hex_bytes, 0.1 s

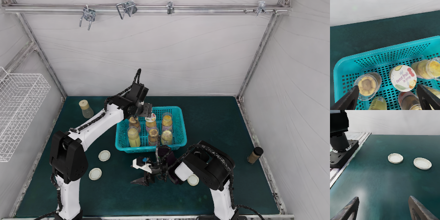R -134 824 325, -95 28 -11, -11 2 99, 71. L -110 695 598, 9 77 64, 99 0 -15, 80. Camera 895, 1 76 65, 100 -1 0

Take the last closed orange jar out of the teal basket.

7FD7FA8028008008003B983A8878347D87EB83324C
